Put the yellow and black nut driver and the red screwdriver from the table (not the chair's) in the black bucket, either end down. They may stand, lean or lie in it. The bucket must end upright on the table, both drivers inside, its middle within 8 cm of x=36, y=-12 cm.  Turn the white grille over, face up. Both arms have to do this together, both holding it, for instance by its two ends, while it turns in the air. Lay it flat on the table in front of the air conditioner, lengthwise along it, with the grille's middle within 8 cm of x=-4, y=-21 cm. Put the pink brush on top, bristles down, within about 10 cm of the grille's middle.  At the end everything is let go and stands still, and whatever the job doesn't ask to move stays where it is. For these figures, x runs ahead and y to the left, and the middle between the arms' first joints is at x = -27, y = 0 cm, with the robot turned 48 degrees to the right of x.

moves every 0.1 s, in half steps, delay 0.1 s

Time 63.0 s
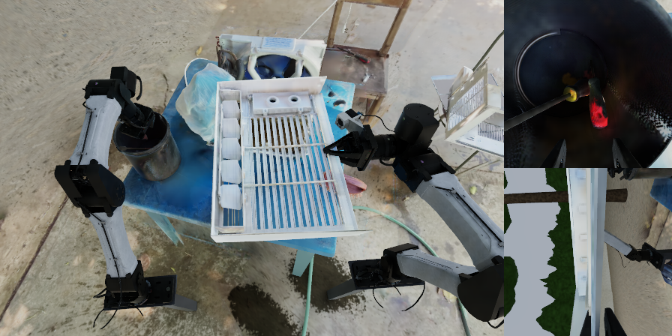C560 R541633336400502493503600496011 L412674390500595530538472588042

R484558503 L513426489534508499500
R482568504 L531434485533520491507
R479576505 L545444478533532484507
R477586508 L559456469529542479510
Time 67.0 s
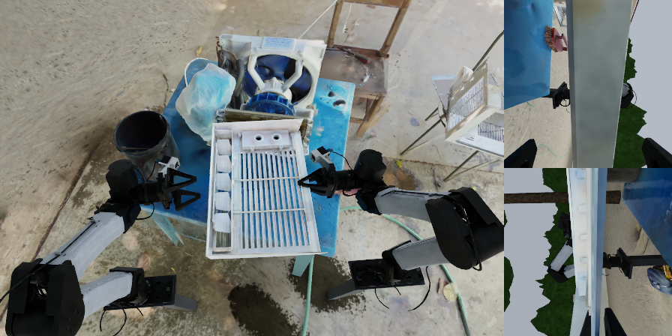C560 R532673337400503493503600498011 L462668332599508513508400505093

L501496496
hold
hold
hold
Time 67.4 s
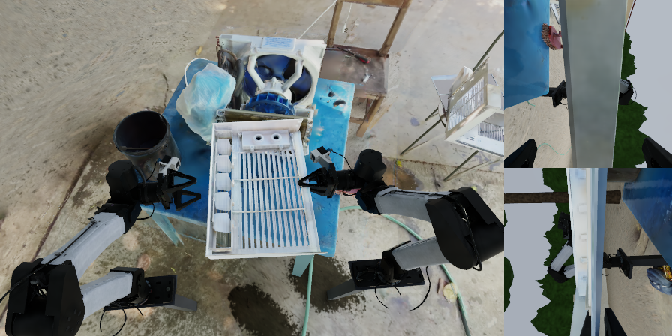C560 R532673337400503493503600498011 L462667331599507512507400502093

hold
L511500500
L522500503498500501500
L544502504498502501500
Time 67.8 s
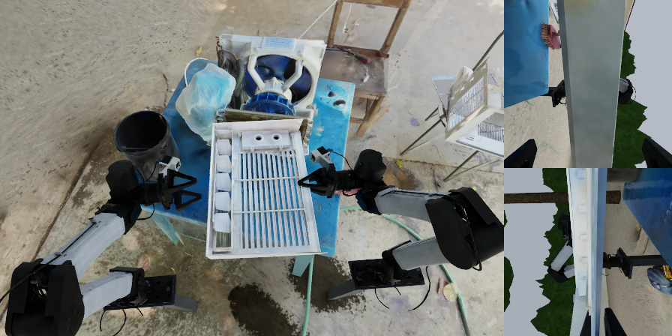C560 R532673337400503493503600498011 L464667330599507510507400502093

L555502513
L562506519499498503500
L560504526
L552500528501492502500
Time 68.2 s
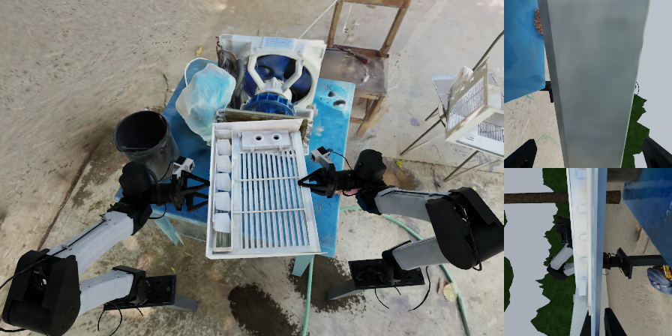C560 R532673337400503493503600498011 L474669328600508504508400503093

L547492530503490501500
L528486533506490498500
L515486531506490498500
L504488528506490498460
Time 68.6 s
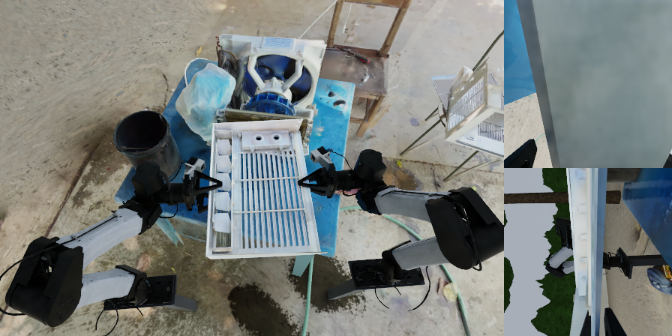C560 R532673337400503493503600497011 L479669329600509504508400504093

L504488524504492501460
L503490520504492501460
L503492520503492501460
L501492516503494501460
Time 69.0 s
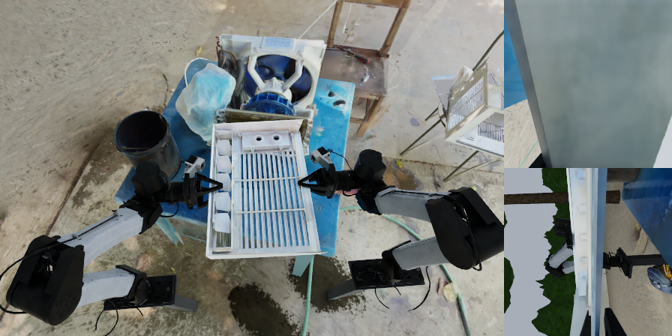C560 R532674337400503493504600497011 L479669330600508505508400503054

L501492516503494501460
L501494515502494499460
R497498499511500502490 L496494512513494500490
R497496499520500502490 L493492509522494501490
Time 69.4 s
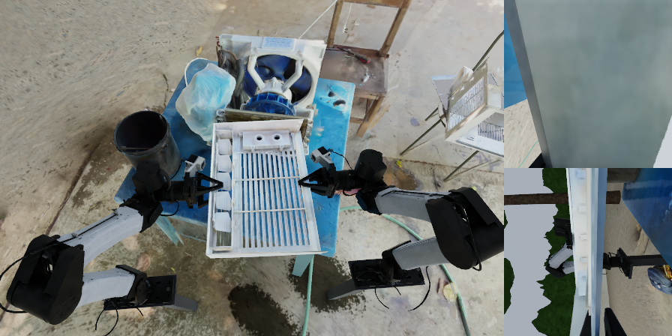C560 R532674337400503494503600497011 L479668330600509505508400503054

R496492501537500504490 L492490507537494502490
R496488501550500504490 L492488503549496502490
R496486499559498505490 L493484498560494502490
R496482499563498506490 L492482496565494503490
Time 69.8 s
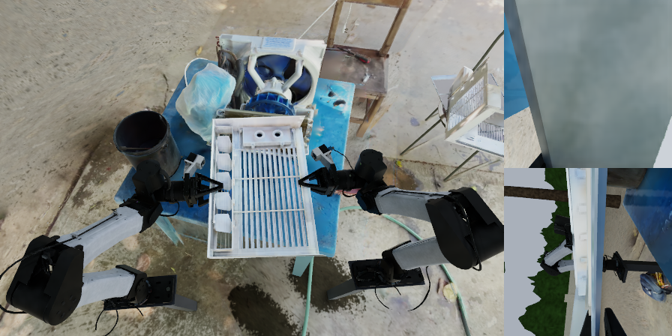C560 R532673338400503495502599514011 L479668330599509506510401487054

R496480499565498505490 L492480494566494502490
R493480498567498504490 L492482494568496502490
R493480498567498504490 L492482494568496502490
R493480498567498504490 L491482493568496502490
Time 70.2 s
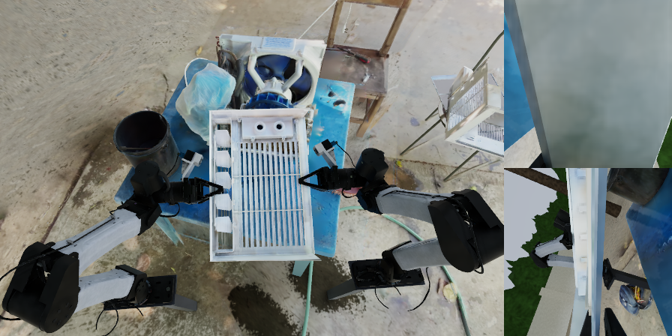C560 R532671338400502496500591542011 L479667330599509508512410459054

R492480496566498502490 L491482493568496502490
R494480496566498502490 L490482491568496502490
R494482496566498502490 L492482490568498500490
R494484494565498503490 L492486490568498500490
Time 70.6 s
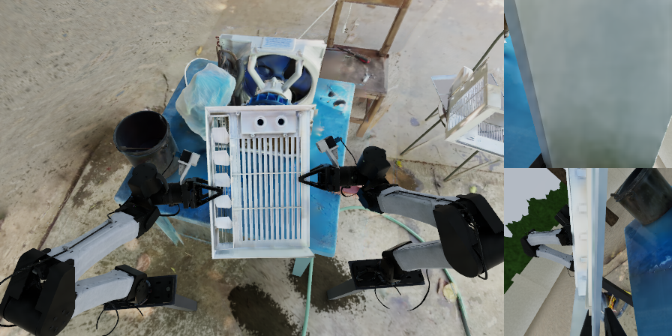C560 R532667338400501496498574567011 L479665329599508511513427433054

R494486494565498503490 L492486490568498500490
R494484494565498503490 L492484488568498500490
R494482494566498502490 L492482488568498500490
R494480494566498500490 L492480488568498500490
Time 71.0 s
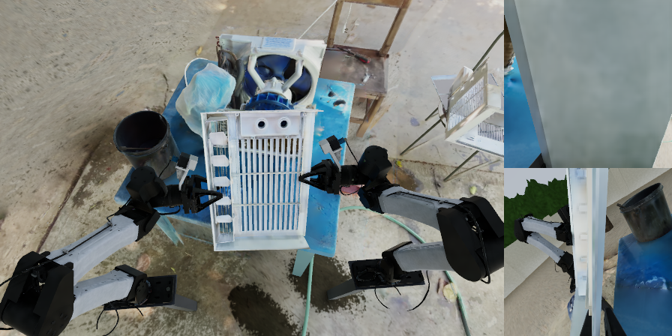C560 R531665338400500496497551586011 L479665328599506513515450415054

R493482492564498501490 L492480488568500500490
R493484492564498501490 L494482487566500500490
R495492493562498502490 L494488487564500501490
R494494494562498502490 L494492487564500501490
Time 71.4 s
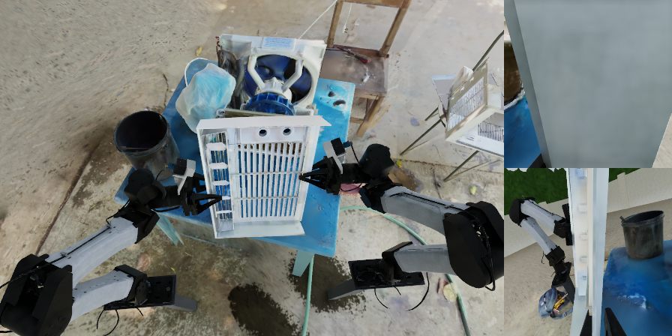C560 R531662338400500497497522597011 L479663328599504515515478404054

R495496493561498500490 L492494490564500501490
R496498495561498500490 L494494489564502501490
R496500495561498500490 L495496491565502503490
R496502495561500500490 L496500489562502502490
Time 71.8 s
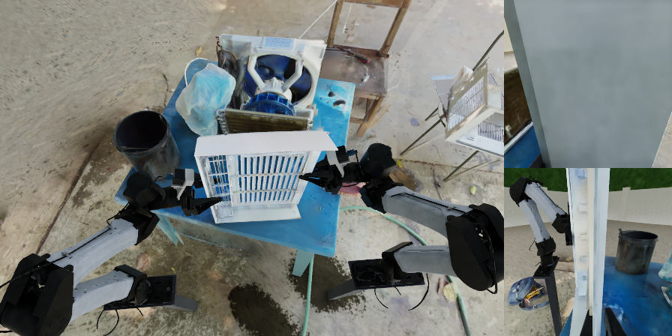C560 R531659337400498496496491600011 L478663328599501516516509402054

R496504495559500501490 L496500489562502502490
R496506495559500499490 L496502489560504502490
R496506495557500499490 L496502489560504502490
R496506495557500499490 L496502489561504504490
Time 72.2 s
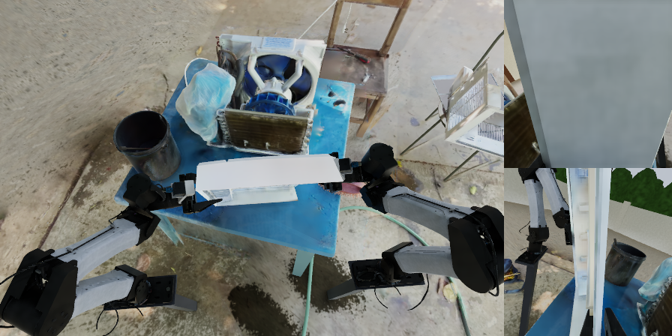C560 R531658336400498496497461592011 L478662329599498516515539409054

R496508495557500499490 L495506487558504503490
R495510493555500500490 L495506487558504503490
R494512494554500498490 L494508487556504504490
R495512493554502498490 L494508487557506506490
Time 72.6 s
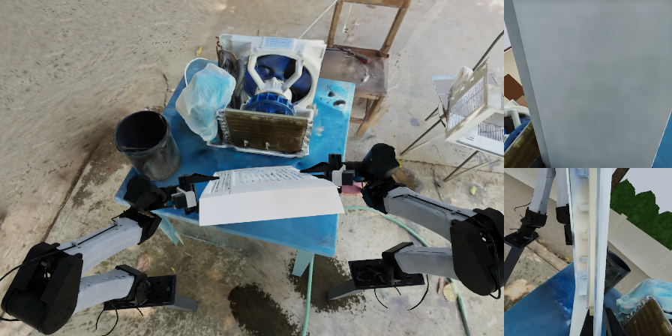C560 R531657335400497494498435576011 L479662329599496515514565425054

R495512493554502498490 L494508487557506506490
R495514493552502499490 L495510487555506506490
R495516493551502499490 L495512487553506507490
R495518493551502499490 L495514487553506507490
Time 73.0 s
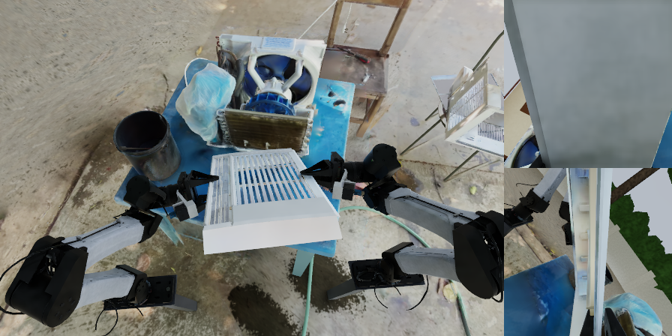C560 R531656334400497493499414552011 L478662330599493514513585450054

R495518493551502499490 L495516487553506507490
R495520493551502499490 L495516487551506508490
R497520491551504499490 L495516487551506508490
R497520491549504500490 L495516487551506508490
